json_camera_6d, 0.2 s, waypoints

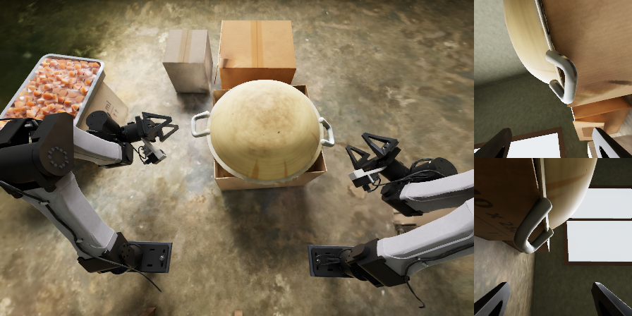R 377 -46 574, -69 -67 26, -1 -34 -94, 84. L -215 -110 602, 96 -25 10, -8 10 99, 84. Camera 762, -1 -34 -94
{"right": {"position": [0.377, -0.046, 0.574], "rotation": [-0.721, 0.654, -0.230, -0.014, -0.345, -0.939], "gripper": 0.084}, "left": {"position": [-0.215, -0.110, 0.602], "rotation": [0.259, 0.963, -0.080, -0.076, 0.103, 0.992], "gripper": 0.084}}

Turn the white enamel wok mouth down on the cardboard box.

{"right": {"position": [0.376, -0.044, 0.578], "rotation": [-0.719, 0.652, -0.240, -0.007, -0.353, -0.936], "gripper": 0.085}, "left": {"position": [-0.215, -0.110, 0.602], "rotation": [0.258, 0.963, -0.081, -0.075, 0.104, 0.992], "gripper": 0.085}}
